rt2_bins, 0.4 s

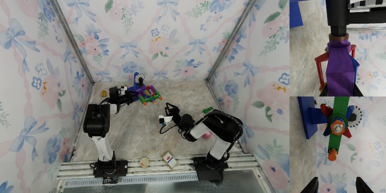R 342 -71 149, 89 46 0, 0 0 100, 51. L 448 139 162, 47 -86 -17, 8 -15 99, 28. Camera -123 113 859, 62 -3 -78, -5 -100 1

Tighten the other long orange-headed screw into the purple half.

0 141 128 122 88 107 130 112 128 128 128 128 128 128 194
